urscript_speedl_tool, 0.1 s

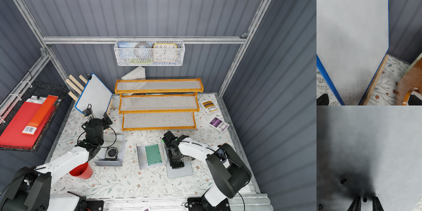R 98 863 281, -5 100 -5, 18 -4 -98, 15. L -329 689 477, -31 28 91, 90 -21 38, 92. Camera 880, 1 77 64, 100 -1 0

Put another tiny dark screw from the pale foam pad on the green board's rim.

speedl(in_tool([-0.004, 0.003, 0.000, 0.00, 0.00, 0.00]), a=5) # right
rq_move(228) # right
speedl(in_tool([0.000, 0.000, 0.000, 0.00, 0.00, 0.00]), a=5) # left
rq_move(0) # left
